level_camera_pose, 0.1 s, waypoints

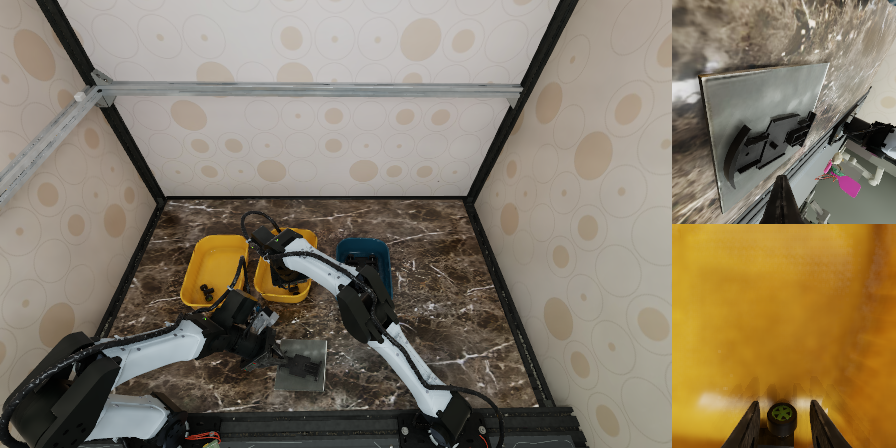R -110 842 502, 6 96 27, 97 -12 19, 36. L -115 822 264, 74 66 -11, 67 -72 16, 0. Camera 866, 1 76 65, 100 -2 0
R473711376506596527597488519036 L471706316574566489567428516000

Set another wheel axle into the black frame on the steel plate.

R472711376506596527597489519031 L471706316574567489567428516000
